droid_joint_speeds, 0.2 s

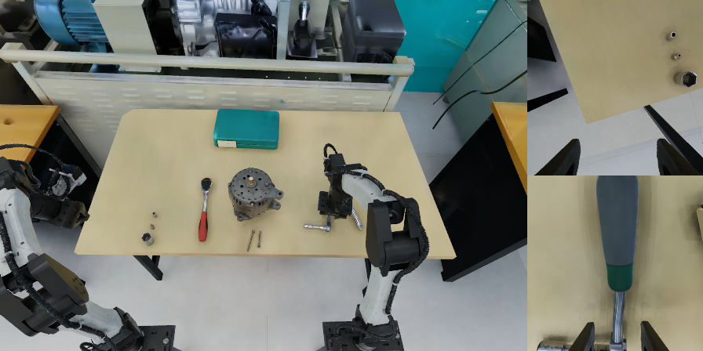R joints 7 112 78 -54 0 19, 357 -265 29, 2 1 -100, -21 -98 -1, 36. L joints 36 92 89 -76 16 54, 289 460 195, 31 -12 -94, -35 -94 0, 60. Camera -99 -23 948, 56 -2 -83, -2 -100 1

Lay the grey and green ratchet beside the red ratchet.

[0.00, 0.04, -0.05, 0.08, 0.01, 0.00, 0.62, 0.00, 0.00, 0.00, 0.00, 0.00, 0.00, 0.36]
